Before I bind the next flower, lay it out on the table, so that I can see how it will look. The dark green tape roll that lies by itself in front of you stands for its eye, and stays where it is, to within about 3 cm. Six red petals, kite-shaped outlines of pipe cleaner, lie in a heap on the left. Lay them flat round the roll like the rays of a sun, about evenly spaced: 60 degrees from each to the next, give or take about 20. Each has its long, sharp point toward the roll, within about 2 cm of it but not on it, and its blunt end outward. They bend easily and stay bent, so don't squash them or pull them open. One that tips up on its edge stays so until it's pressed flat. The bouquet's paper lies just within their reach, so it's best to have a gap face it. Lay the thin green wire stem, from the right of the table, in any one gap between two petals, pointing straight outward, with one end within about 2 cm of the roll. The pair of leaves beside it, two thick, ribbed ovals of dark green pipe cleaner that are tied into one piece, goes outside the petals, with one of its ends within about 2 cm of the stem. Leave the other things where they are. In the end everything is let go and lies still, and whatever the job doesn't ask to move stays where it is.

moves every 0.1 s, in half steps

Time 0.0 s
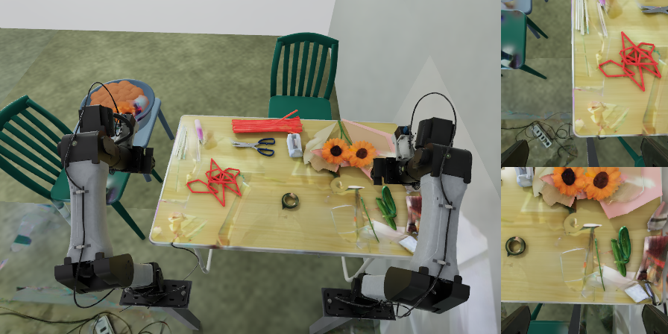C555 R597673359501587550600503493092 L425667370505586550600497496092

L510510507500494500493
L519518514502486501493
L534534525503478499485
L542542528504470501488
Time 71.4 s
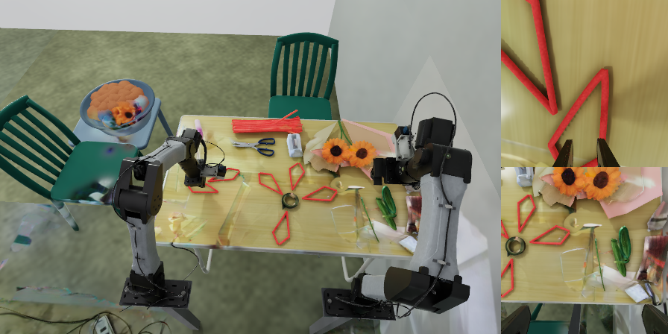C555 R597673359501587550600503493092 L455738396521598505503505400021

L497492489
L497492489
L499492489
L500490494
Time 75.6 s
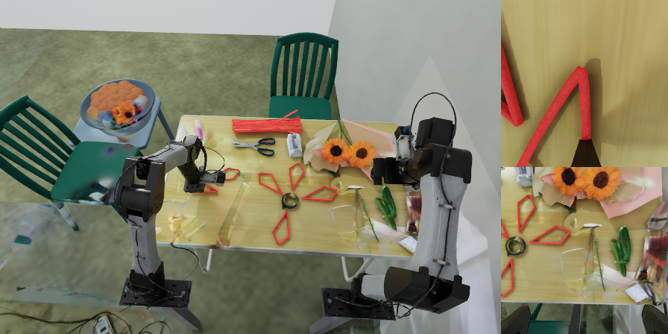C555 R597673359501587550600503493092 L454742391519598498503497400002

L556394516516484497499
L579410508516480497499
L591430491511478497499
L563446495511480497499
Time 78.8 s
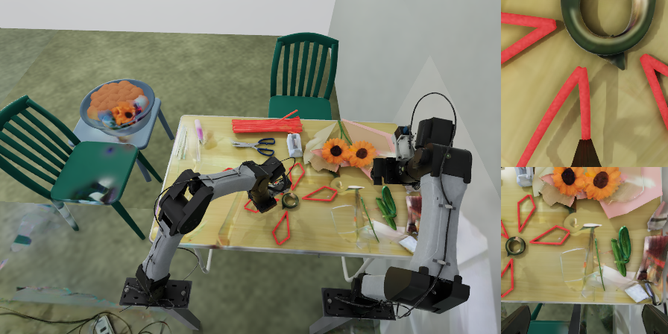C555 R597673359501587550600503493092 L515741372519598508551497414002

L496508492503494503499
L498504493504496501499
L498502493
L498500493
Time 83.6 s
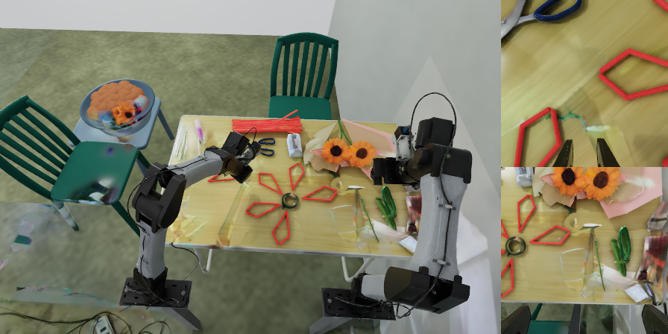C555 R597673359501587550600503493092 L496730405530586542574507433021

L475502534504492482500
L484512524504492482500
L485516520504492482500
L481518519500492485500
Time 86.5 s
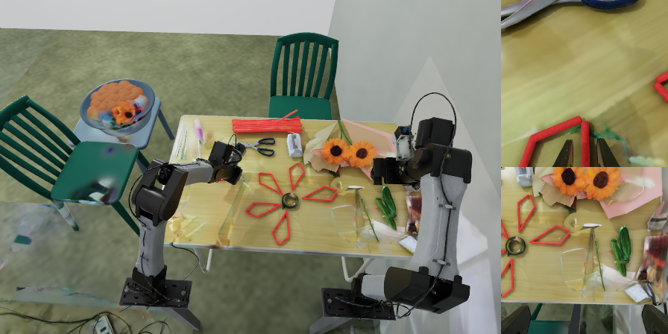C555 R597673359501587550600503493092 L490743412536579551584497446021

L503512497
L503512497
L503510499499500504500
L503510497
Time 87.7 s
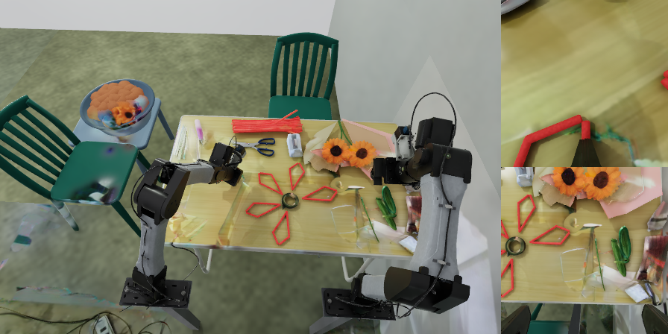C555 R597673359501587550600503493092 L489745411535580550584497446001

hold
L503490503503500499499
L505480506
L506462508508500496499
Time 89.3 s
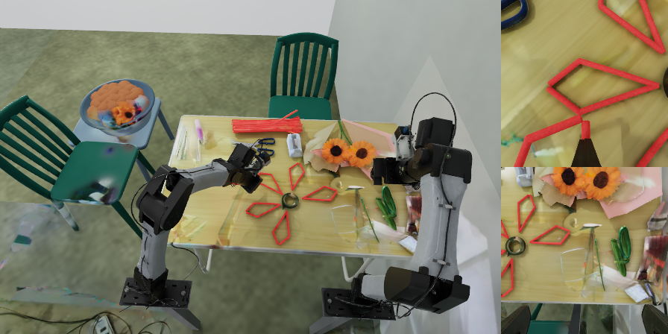C555 R597673359501587550600503493092 L509735396544582536567496426001

L571426468512528487499
L582426459512530487499
L571430468512526487499
L569434467512526487499
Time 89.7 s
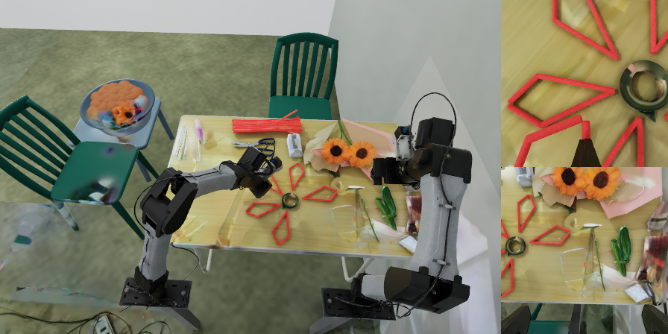C555 R597673359501587550600503493092 L518733388549582531558496419001

L570438464510528488499
L582440455510530488499
L570444466510526488499
L568454465507526490499
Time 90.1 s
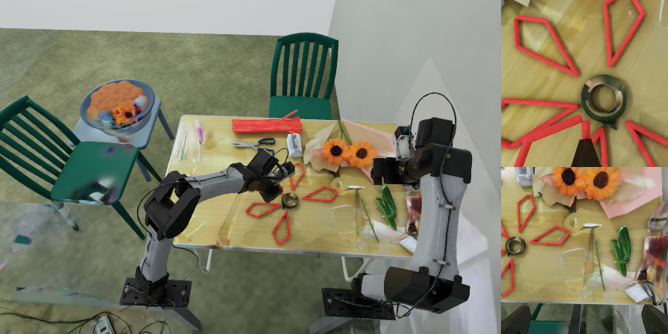C555 R597673359501587550600503493092 L527729381554580526548496412001

L567464460504528493499
L578466451504530493499
L566472458504526493499
L566474458504526493499
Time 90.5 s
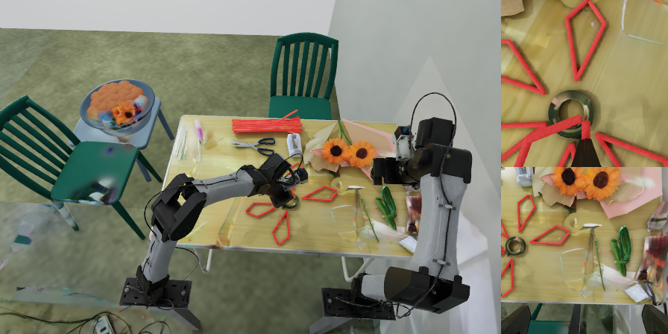C555 R597673359501587550600503493092 L536727374556581519537496407001

L568472459504528493499
L578470451504530493499
L566470458503526490499
L566472456503526490499
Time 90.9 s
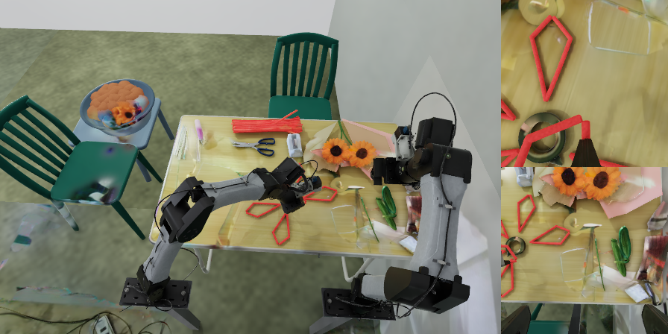C555 R597673359501587550600503493092 L545726367558581513526496404001

L569474455502528492499
L580474448502530492499
L565476455503526490499
L560490456503528490499
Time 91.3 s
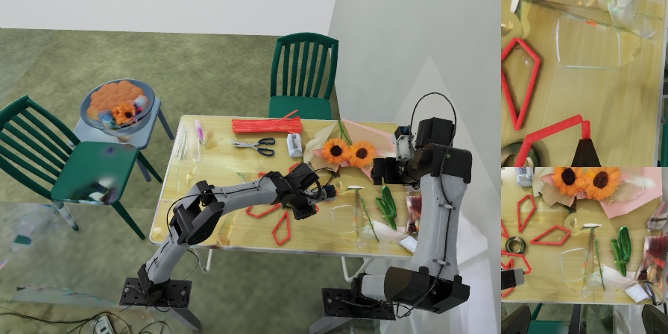C555 R597673359501587550600503493092 L555726360559581505515496401001

L558506457502528492499
L562520450502532492499
L547514456502526494499
L533516469502526492499
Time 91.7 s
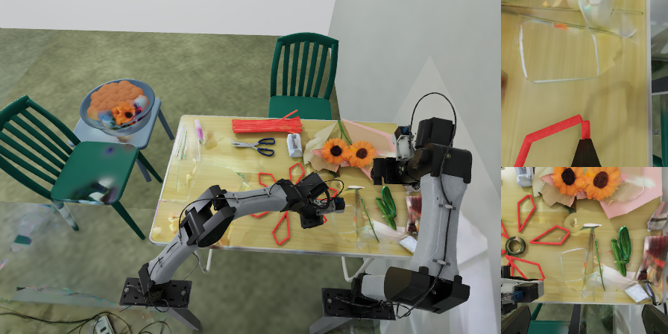C555 R597673359501587550600503493092 L561733353557582498504495400001

L524514484501526490499
L522516490502526488499
L520518490501524490499
L518510491503522490499
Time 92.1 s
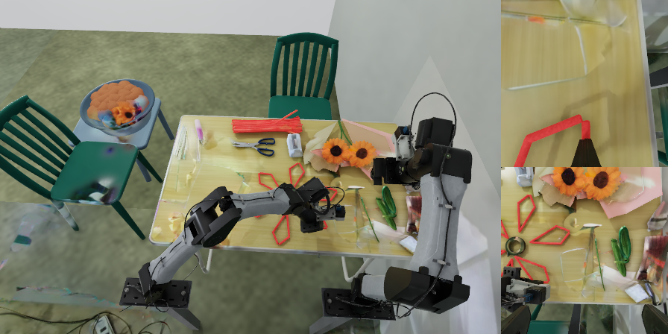C555 R597673359501587550600503493092 L561739351557582492494495400001

L517500493503518490499
L518494497504516489499
L517492499502516488499
L515496500502516488499
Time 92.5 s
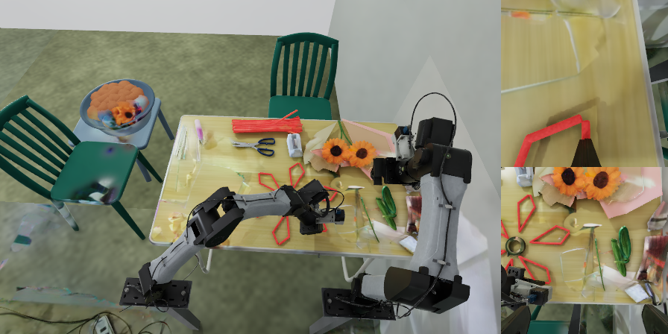C555 R597673359501587550600503493092 L561742350556582489489495401001

L515498500501518490499
L515498500501518490499
L514492502501514490499
L511484504501510490499
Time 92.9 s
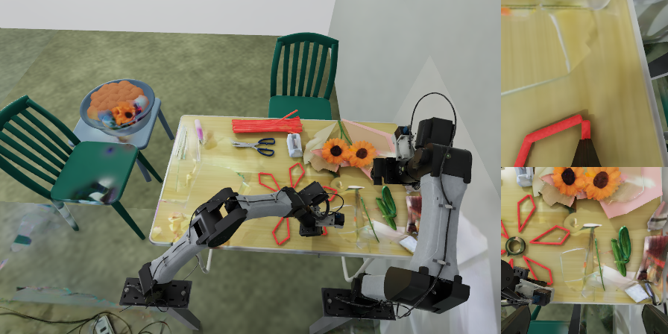C555 R597673359501587550600503493092 L562745349556582486483495402001

L511478506501508490499
L512478508501506490499
L512478508501506490499
L512478508501504490499
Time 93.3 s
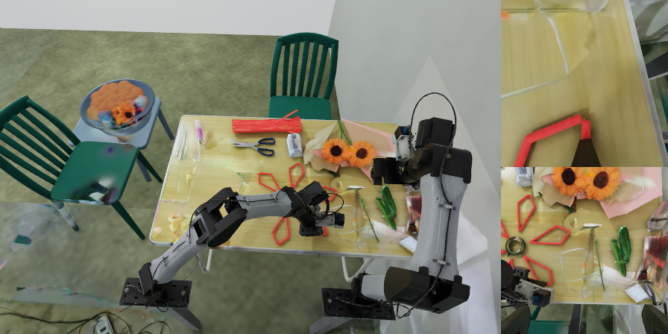C555 R597673359501587550600503493092 L562745349556581485481495402001

L510482507501504492499
L509486505500502494499
L508488502
L504494501
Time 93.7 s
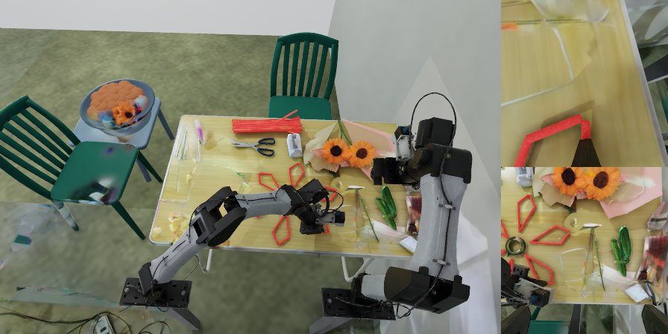C555 R597673359501587550600503493092 L563743350558580484480495402001

hold
hold
hold
R504514501498498499491 L500504500
R506526502498498499491 L498510499499500502499
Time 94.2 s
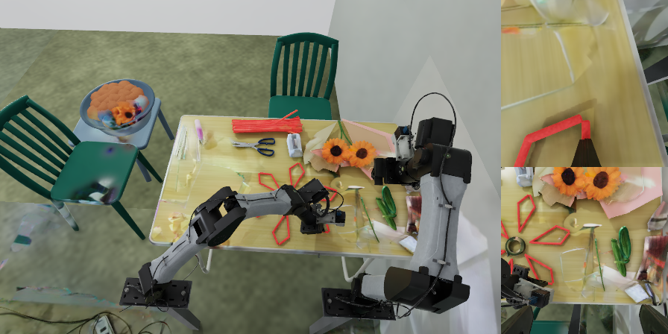C555 R597673359501587550600503493086 L564743350559579485480496402001

R511554506496494499481 L496514499
R515572505495492496485 L494518498
R513560500497492497493 L494518498
R513562500496492499484 L494518498498500506521
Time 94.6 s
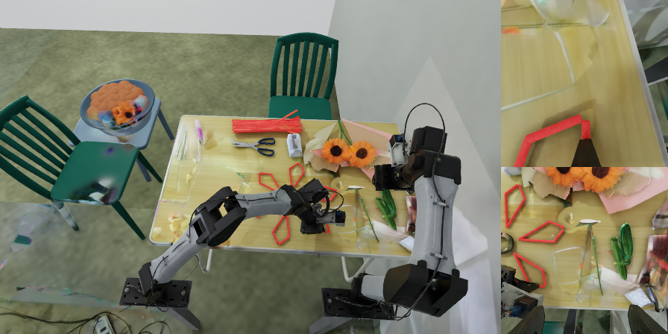C555 R600684361501588547600501495065 L564743350559579485480496402005

R514566502499492497484 L494516498499500504521
R514576502496492499493 L495516496499500504513
R515582500494490498485 L493514496
R516582503496490499485 L493514496
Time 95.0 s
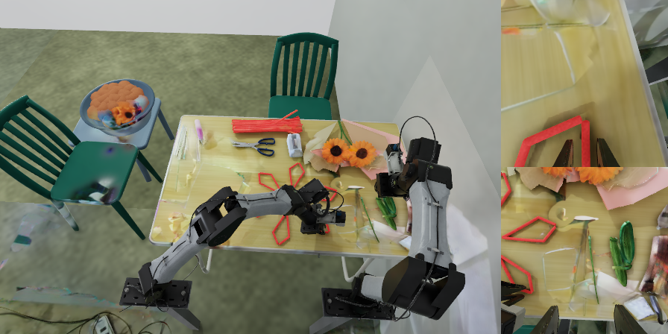C555 R603697362502589546600500497043 L564743350559579485480496402021

R516582503496490499493 L493514496
R514584502494490498485 L494504498
R514588502494490500485 L498490499500500500500
R514592502492490499492 L502476501503500497500
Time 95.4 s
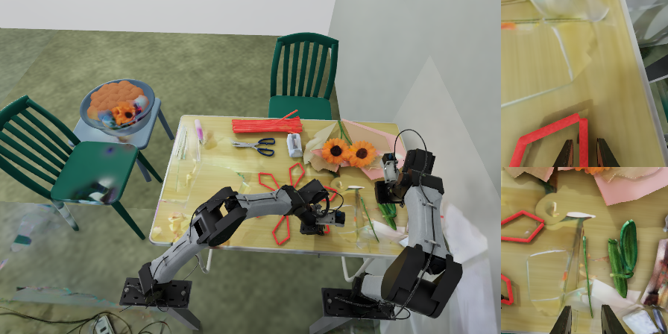C555 R607709364502589546600497500026 L563744350558580484480495402021

R513596500491490501500 L507458504504500493500
R513596500491490501500 L509442505506500489500
R511594497491492501500 L511424506509500486500
R508594494492490499500 L495402509509500486500
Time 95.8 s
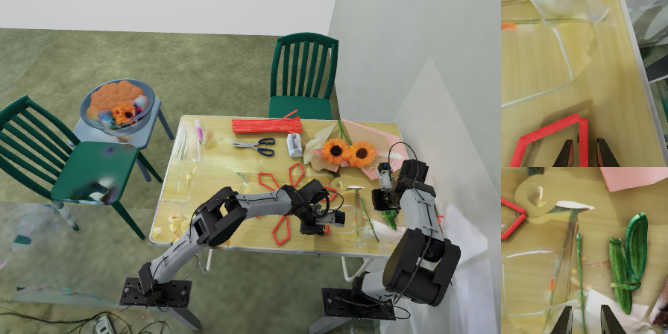C555 R610724366502590544600496503025 L563743350559579484480496402021

R507596492492490499500 L480378510508500488500
R504576489491492501500 L475386511506498489500
R499556485491492501500 L463394511505494491500
R497538491494494500500 L446412506501488496500
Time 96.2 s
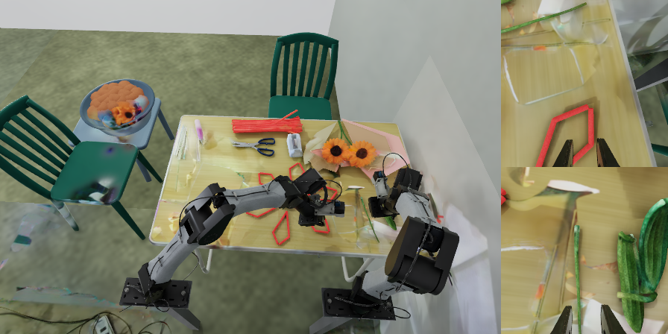C555 R611734365501591542600496506025 L560730352562577487481499402021

R497534491496494501500 L434414502500484500500
R495530490496496501500 L453426504503486499500
R495522490496496501500 L449426509503480497500
R496516492 L434432510502472501500
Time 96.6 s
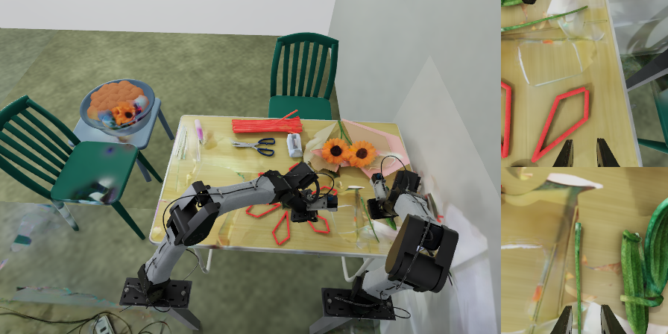C555 R611736365501591541600495507025 L552721352562578490486498401021

R498514493 L418430514501466503500
R498514493 L441436515504470499500
R496514492 L435440513504470499500
R498510493 L425454512501468503500
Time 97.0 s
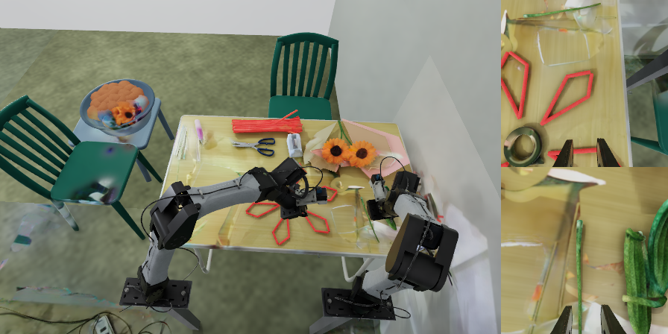C555 R611738364501591540600496508025 L543714353562578498499499400021

R499506497 L411452516501464504500
L432456516502470501500
L429454513502470501500
L421460511501468503500
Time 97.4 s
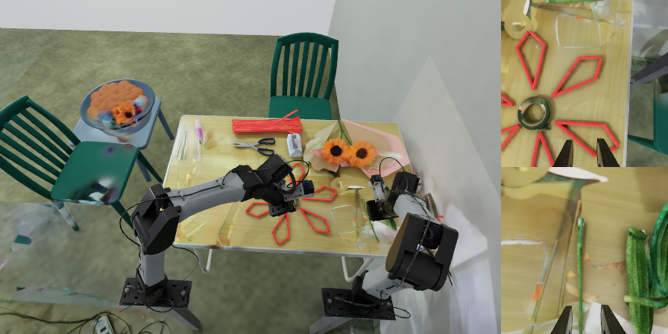C555 R611738364501592540600496509025 L533709355561579506512498401021

L406458512501462503500
L429462511504470501500
L427462511502470501500
L419468510501468504500
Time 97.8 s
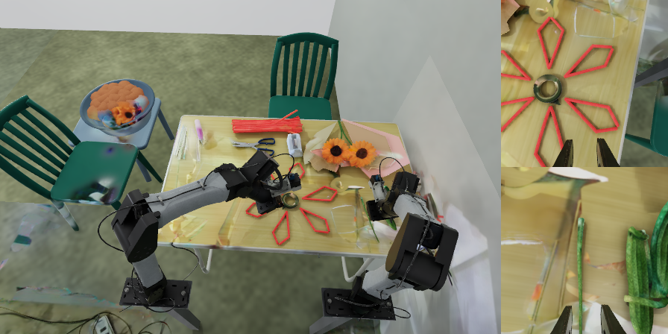C555 R611738364501592540600496509025 L523704357559580513524498403021

L402466511499462504500
L429466511504470501500
L428466509502470501500
L420472508501468504500
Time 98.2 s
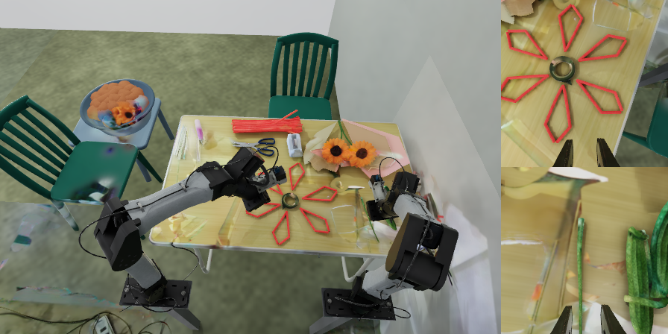C555 R611738364501592540600496509025 L513699358556581520537497407021

L403470509499464504500
L428470509504470501500
L429470507504470501500
L418476506501468503500
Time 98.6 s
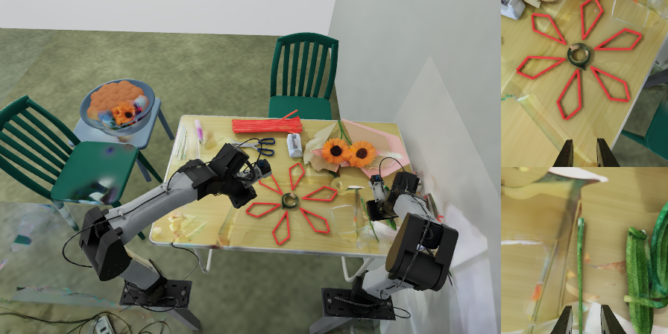C555 R611738364501592540600496509025 L502695360552581527549497413021

L403472509499464504500
L426474508501472503500
L431474507502472501500
L424472507501470503500
